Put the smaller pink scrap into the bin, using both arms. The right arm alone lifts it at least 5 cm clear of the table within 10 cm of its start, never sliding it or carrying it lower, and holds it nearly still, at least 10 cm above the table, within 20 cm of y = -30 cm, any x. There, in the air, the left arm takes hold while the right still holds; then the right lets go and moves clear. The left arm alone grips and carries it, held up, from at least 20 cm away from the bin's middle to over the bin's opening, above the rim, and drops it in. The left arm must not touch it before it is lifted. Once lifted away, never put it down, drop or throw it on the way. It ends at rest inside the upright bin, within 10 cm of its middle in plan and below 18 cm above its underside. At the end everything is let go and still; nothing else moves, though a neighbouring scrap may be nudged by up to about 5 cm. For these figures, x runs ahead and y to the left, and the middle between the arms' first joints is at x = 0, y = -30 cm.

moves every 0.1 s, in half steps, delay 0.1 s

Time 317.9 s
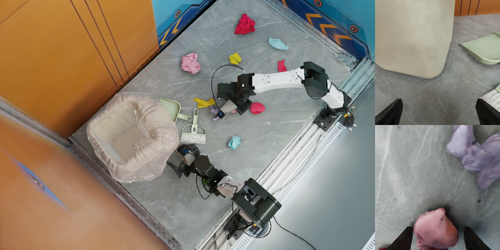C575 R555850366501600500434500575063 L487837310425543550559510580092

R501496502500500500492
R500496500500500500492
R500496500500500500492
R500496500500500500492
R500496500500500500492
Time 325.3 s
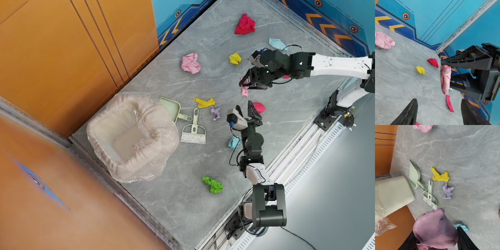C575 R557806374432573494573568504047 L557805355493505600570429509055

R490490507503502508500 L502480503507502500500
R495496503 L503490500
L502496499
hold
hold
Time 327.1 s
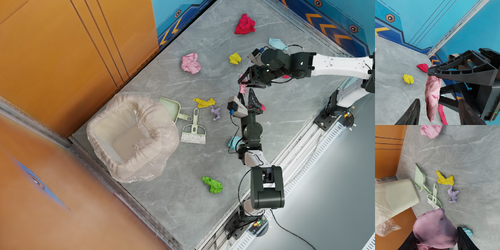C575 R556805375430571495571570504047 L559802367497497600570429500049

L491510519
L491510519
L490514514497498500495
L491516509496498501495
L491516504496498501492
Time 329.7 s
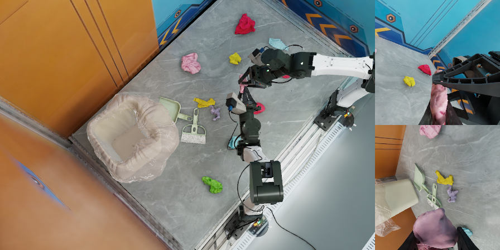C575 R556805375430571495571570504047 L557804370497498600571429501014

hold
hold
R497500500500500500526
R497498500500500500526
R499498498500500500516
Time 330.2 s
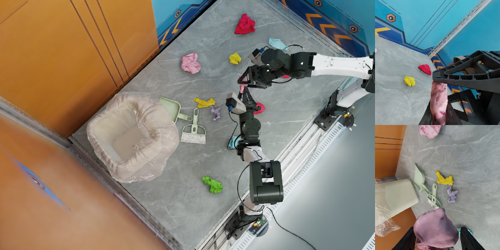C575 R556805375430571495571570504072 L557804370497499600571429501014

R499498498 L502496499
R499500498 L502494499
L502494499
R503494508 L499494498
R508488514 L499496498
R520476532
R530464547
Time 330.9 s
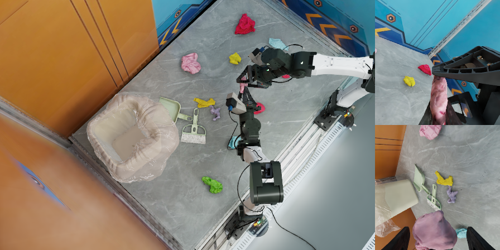C575 R557806377431572496572569504072 L557804370497498600571429501014

R537448557 L495496496
R538438554 L488490494
R540440550 L470474485496498501500
R542448546500494500500 L452464477492494503500
R542456539499494498500 L439458472486490505500
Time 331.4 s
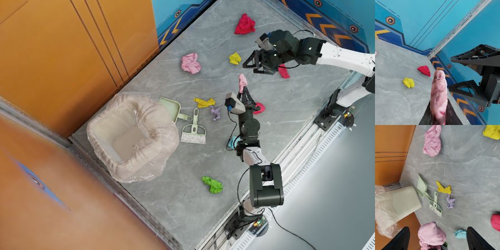C575 R563797391430571498571570502072 L554799368496497600571429501014

R539460531499494498500 L439462472482490505500
R530468518499492498500 L438470475476490507500
R524476510497492500500 L438472478474490508500
R514484500497494500500 L438472478471488508500
R509490496 L438474478471488508500
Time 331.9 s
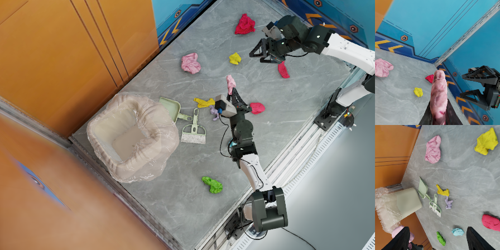C575 R568792397430571497571570503072 L541786362487504599572432512014

R505490494 L437474476470490506500
R504488495 L434476473469490507500
R502486496 L433478471470490506500
R502486496 L437478469471490508500
R502488499 L437480469471490508500
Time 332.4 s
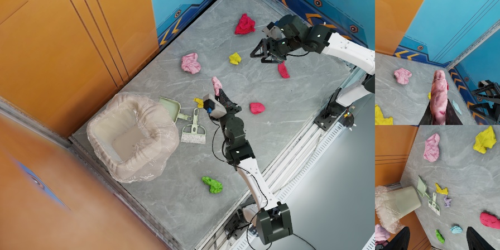C575 R569792396430571496571570504072 L525775355476516596573438528014

R502494499 L435478467471490508500
L433476467473490507500
L432478465473490507500
L430484466473490507500
L428492467472490505500
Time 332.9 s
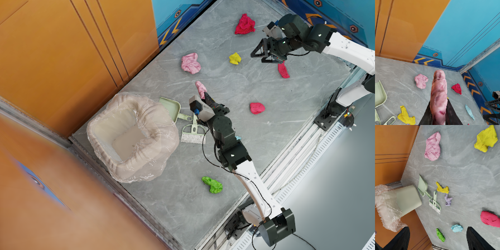C575 R569791396430572495571570503072 L511765348466524591573446541014

L425500470471490503500
L423508471471490503500
L422510469471492503500
L422510469471492503500
L421510467472492502500
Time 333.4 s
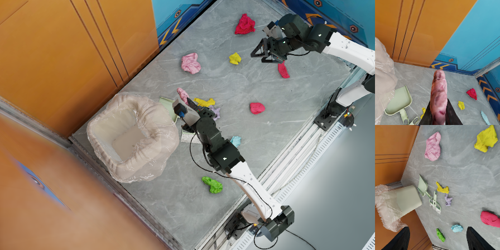C575 R569791396430572495571570503072 L497760341458533585571454553014

L421512467472492502500
L420516466473492504500
L418518467473492504500
L418522467473490504500
L417522468475490503500
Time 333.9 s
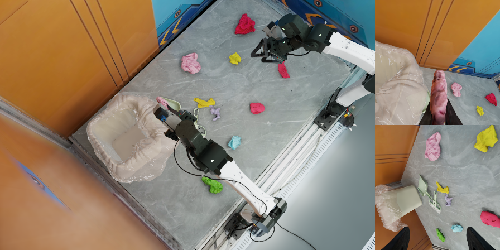C575 R569791396430572495571570503072 L480758333449540576567464564014

L415526466475490503500
L412528464475490503500
L410532463475490503500
L412534462473488504500
L438532475480492502500
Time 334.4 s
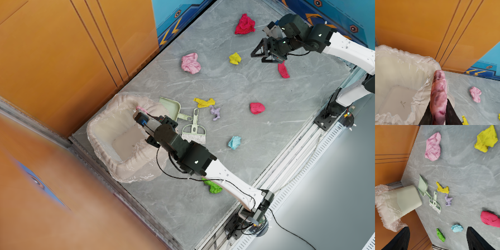C575 R569791396430571495571570504072 L464759326442546567563474573014

L444532476483494500500
L445530477486496500500
L438528475487494499500
L452528484489496498500
L461530490490500497500
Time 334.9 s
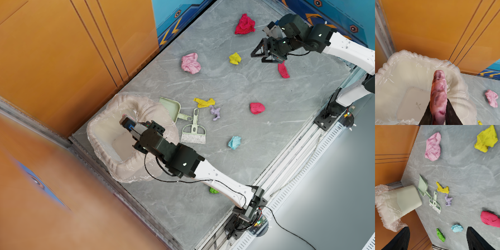C575 R569791396430571495571570504072 L455761320438549561560480577014

L467526491493500497500
L464524491
L466524490
L468522496
L472522498
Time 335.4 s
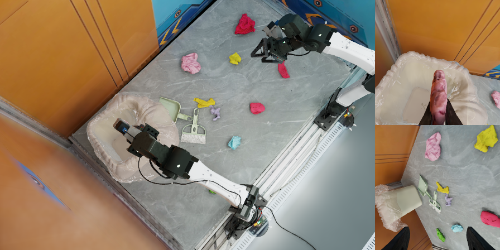C575 R569791396430571495571570504072 L451762318438550560560481578014

L473520497
L473522497
L473522497
L478522500
L484524501497502495500
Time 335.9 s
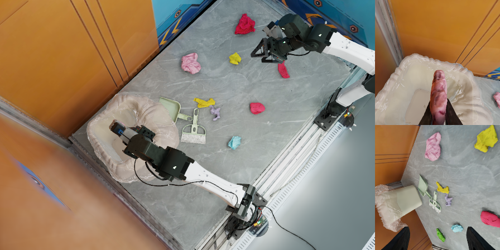C575 R569791396430571495571570504072 L448762317438550560560481578014

L487522502
L487520502
L487520502
L488520501
L493516500
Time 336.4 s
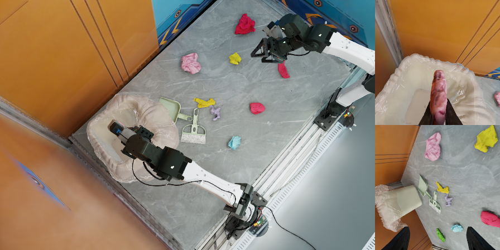C575 R569791396430571495571570504072 L447764318439551560560481577014

L497506500
hold
L502494499
L500494500
L500494500
L500494500
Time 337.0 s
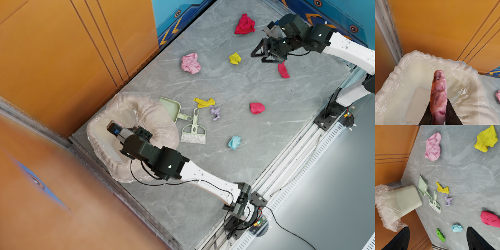C575 R569791396430571495571570504072 L446765318439552560560481577014

hold
hold
hold
L502500499500500500540
L502500499500500500540
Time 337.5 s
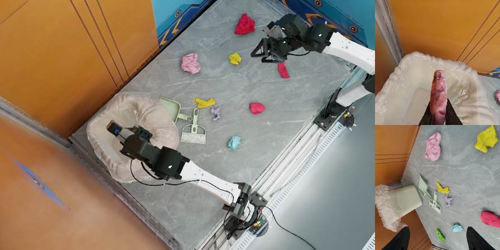C575 R569791396430571495571570504072 L446765318439552560560481577030

L500500500500500500528
L502500499500500500506
hold
hold
hold
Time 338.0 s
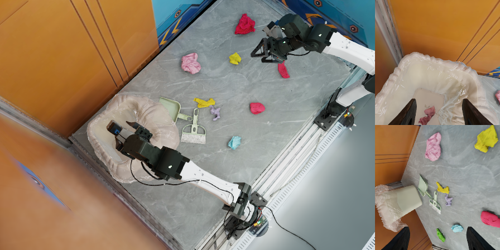C575 R569791396430571495571570504072 L446765318439552560560481577058

hold
L505496497500500500516
L508492494500500500516
L521480488500500500509
L532468480
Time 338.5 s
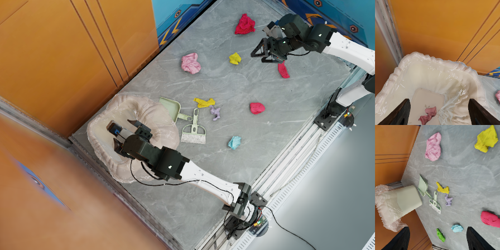C575 R569791396430571495571570504072 L446765317439552560560481578073

L544452472
L551436469
L551432469
L549438473
L539456480
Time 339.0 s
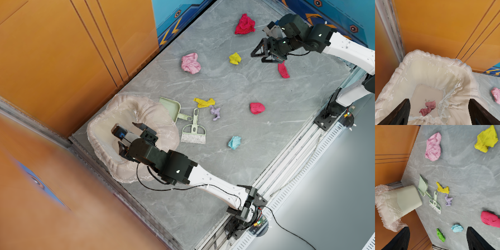C575 R569791396430571495571570504072 L454756312439552560560481578074

L531472485
L520484491
L514490492
L513488494
L511484495
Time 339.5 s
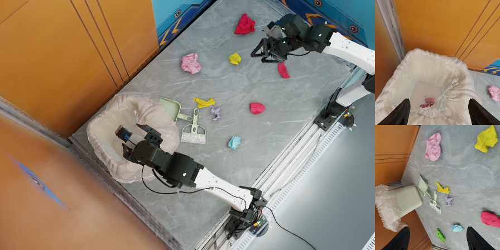C575 R569791396430571495571570504072 L455756311440553560560481578074

L512484496
L512484496
L509482496
L508486497
L503492500
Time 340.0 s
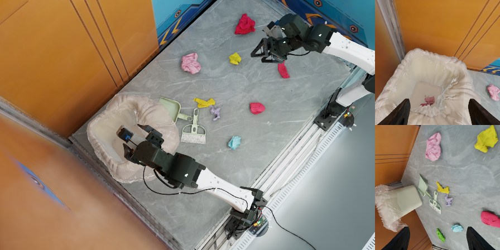C575 R569791396430571495571570504072 L457753310439552560560481577074

hold
L498504501
L498504501
L498504501
L498504501
L498504501
L498504501
L498504501
L498504501
L498504501
L498504501
L498504501
L498504501
L498504501
L498504501
L498504501
L498504501
L498504501
L498504501
L498504501
L498504501
L498504501
L498504501
L498504501
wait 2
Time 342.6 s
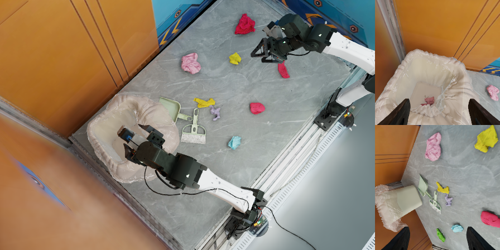C575 R569791396430571495571570504072 L457753310439552560560481577074

done
